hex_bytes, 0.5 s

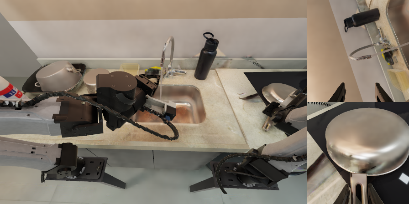R 576 507 343, 55 53 64, 73 7 -68, 31. L -3 285 303, 51 22 83, -33 94 -5, 44. Camera 712, -2 79 62, 100 2 0

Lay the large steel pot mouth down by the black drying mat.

8518068057F983C7ED56880080080080080080086B
